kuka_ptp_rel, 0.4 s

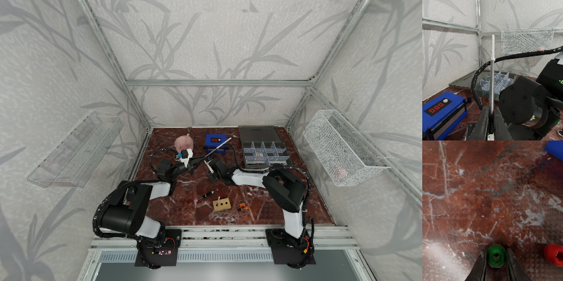R joints 50 118 67 -1 7 8, 337 61 16, 50 40 -77, 63 -78 0, 21. L joints -12 90 25 76 55 -8, 317 99 216, 39 -91 11, -92 -39 0, 6. Camera -45 55 798, 63 1 -77, 0 -100 -1

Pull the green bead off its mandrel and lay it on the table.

R: PTP_REL {A1 -0.06, A2 -1.89, A3 1.87, A4 -3.65, A5 0.42, A6 -0.06}
R: GRIP(44.2)
L: GRIP(0.0)
